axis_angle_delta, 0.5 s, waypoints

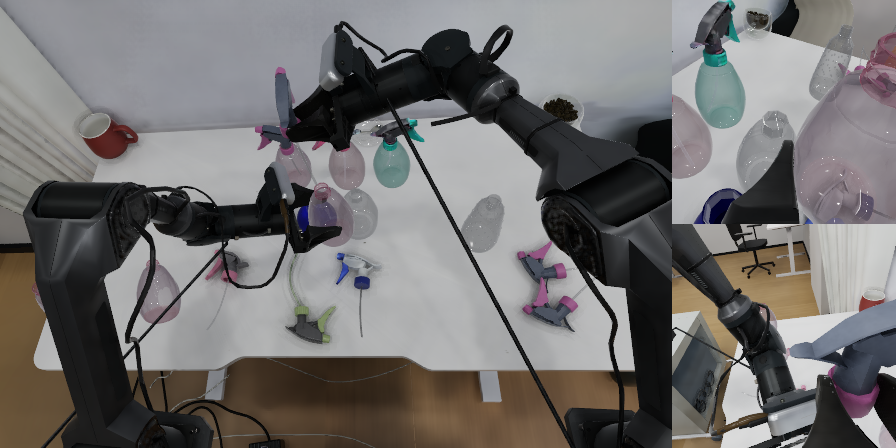R 415 102 379, -4 93 -37, 99 -1 -14, 29. L 380 80 175, 24 -90 -37, -93 -32 16, 75. Camera 2 -1 850, 47 9 -88, 0 -100 -10

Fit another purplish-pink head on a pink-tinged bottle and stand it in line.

right position: -0.1 -0.5 -1.8; rotation: -0.95 -0.29 -0.09 0.4; gripper: 0.0
left gripper: 3.6
